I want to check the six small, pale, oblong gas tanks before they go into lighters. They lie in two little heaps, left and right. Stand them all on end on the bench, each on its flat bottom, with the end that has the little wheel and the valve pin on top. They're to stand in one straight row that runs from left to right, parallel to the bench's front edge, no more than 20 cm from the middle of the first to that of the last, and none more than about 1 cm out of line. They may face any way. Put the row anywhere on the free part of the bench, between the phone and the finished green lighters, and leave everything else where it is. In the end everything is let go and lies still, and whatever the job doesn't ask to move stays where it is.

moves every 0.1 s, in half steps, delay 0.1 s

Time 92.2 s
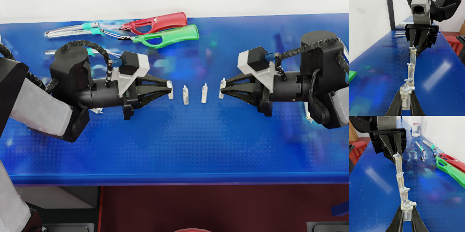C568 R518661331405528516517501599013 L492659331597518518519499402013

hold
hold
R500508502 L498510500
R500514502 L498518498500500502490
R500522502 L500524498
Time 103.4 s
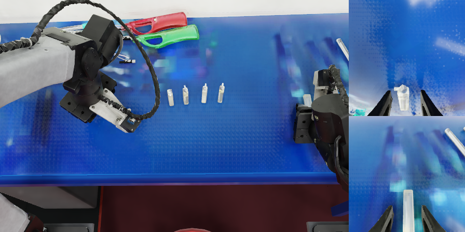C568 R564674326500563577600499501041 L449675326485599508446499416041

R502514494 L502508504
R505514490 L502506502
R507508488 L500502502
R507504488 L500496500
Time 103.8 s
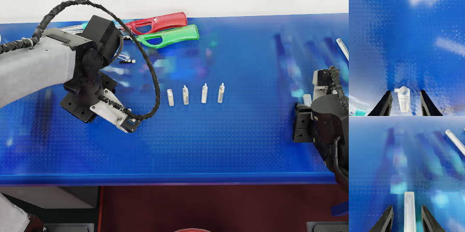C568 R564674327500562578600500501041 L449676326485599508446499416040

R505504488
R507508488494500498500 L502498504
R507512488494500498500 L502498504
R507512488494500498500 L502498504
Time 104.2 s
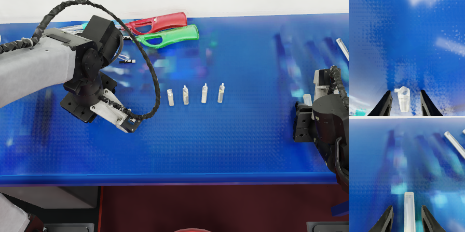C568 R564673327499562579600500501041 L449676326485599508446499416040

R505510488494500498500 L502498504
R505510488494500498500 L502498504
R505510488494500498500 L502498504
R505508490
R505508490
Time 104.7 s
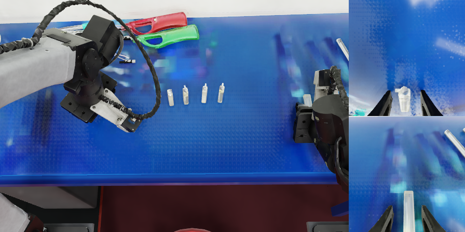C568 R564674327500562578600500501041 L449676326485598509447499415040

R504508492
R504508492
R504508492
R504508492
R504508492
R504508492
R504508492
R504508492
R504508492
R502506492
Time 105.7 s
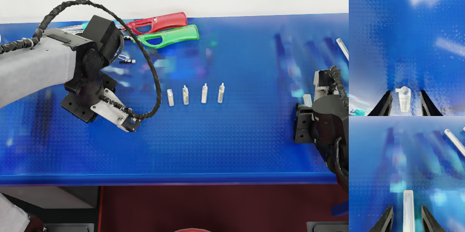C568 R564674326500563578600500501041 L449676326485598509447499415040

R502504494
R502504494
R502504496
R500504496
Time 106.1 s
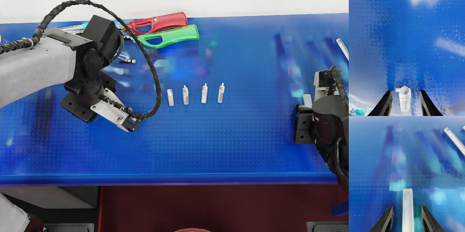C568 R564674326500563577600499501041 L449676326485598509447500415040

R500504496
R502504496
R502504496
R500504496
R500504496
R502504496
R502504496
R500504496498500500460 L500500500498502500460
R500504496498500500460 L500500500498502500460
R502504496498500498483 L500500498498500500482
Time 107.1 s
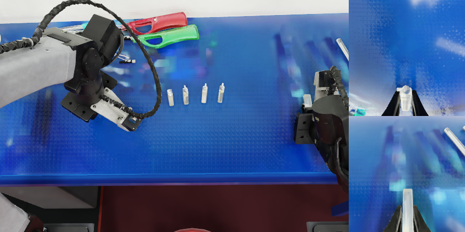C568 R564674326500563577600499501015 L450675327485598509447500415016

R500504496498500500488 L498500496498500500487
R500504496498500500488 L498500496498500500487
R500504496498500500488 L498500496498502500487
R500496496 L500478496
R500488496 L500456496
R496470498498500502490 L514442497505484478490
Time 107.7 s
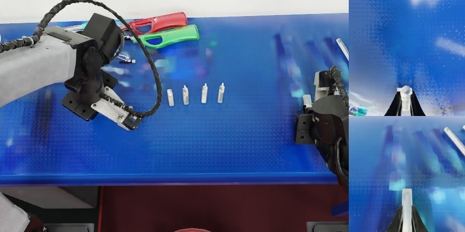C568 R564674325500564577600499501013 L450674327485598509447500415013

R490456503496500506490 L526436494513466457490
R469448508481506525490 L541438490516452433490
R453452507465510544490 L549446491515444417490
R444468503447518559490 L556460493509444406490
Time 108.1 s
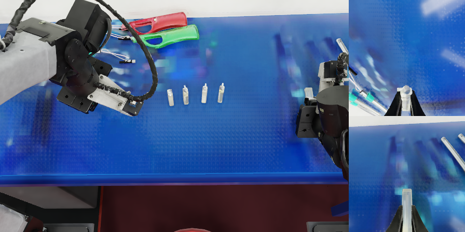C568 R562666327497564576600506499013 L453665328502599516461516409013

R440486493432524566490 L568462502508446400490
R439504482422532570490 L578458508504452392490
R435508478418536569490 L583452515504458388490
R437506476416542567490 L587446517501468384490
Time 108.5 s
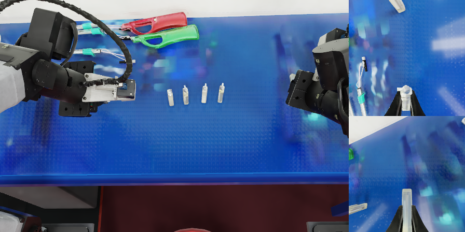C568 R553660331483579559592534481013 L460662327537590524498527404013

R437502478414544565490 L587440519501476382490
R437498478414548561490 L585434521498490388490
R437498478412550559490 L581430521500498396490
R435498478411554553490 L575434518499508408490
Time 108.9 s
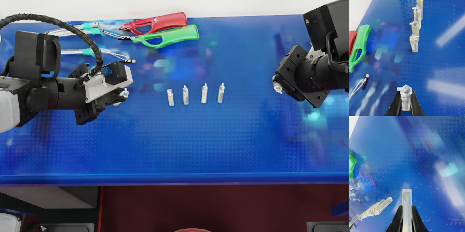C568 R544659332467589532571545446013 L470660328572563530525516405013

R437498480409556549490 L567440512499516418490
R435500480407556545490 L560446509500520430490
R435500482405556543490 L556452505502524438490
R439512480414550535490 L542470498507520454490
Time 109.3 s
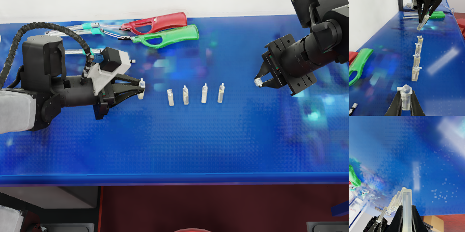C568 R535659333453588507543530415014 L479658331590535525527499404013

R443522481422544530490 L533488492510518469490
R463534480445530521490 L519496489511512479490
R477540485465518514490 L509502490513510485490
R486526491481510509490 L505496488513508491490
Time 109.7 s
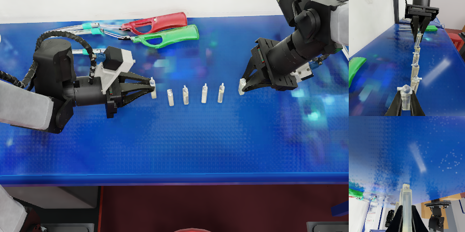C568 R528664332442581491521504402014 L483660332595523520522494403013

R490518491488504507490 L503488488510506493490
R494512492490502505490 L501482488510506493490
R495512490490500503490 L501486486508506494490
R497512488490500503490 L501488484506506494490
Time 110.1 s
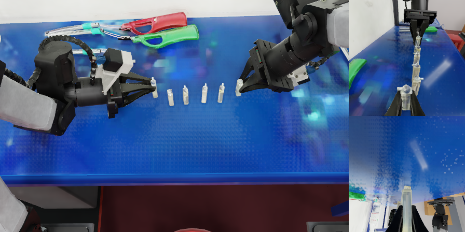C568 R527665333440580491518503402014 L484660333596521520521496402013

R497512488490500503490 L501492484504506496490
R499512488490500503490 L501492484504506496490
R499512488490500503490 L501492484504506496490
R497512488490500503490 L501492484504506496490
R497512486490500503490 L501492484504506496490
R497512486490498503490 L501492484504506496490
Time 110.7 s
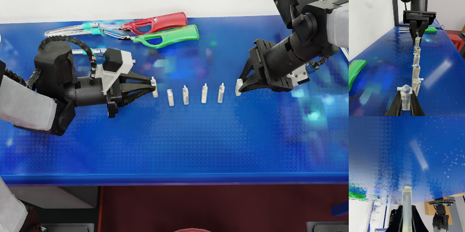C568 R527665333440580492518503402014 L484660333596521520521497402013

R499512486490498503490 L501492484504506496490
R499510486490498503490 L501492488504504496490
R499512486490498503490 L500490492506502496490
R497512486490498503490 L500492498
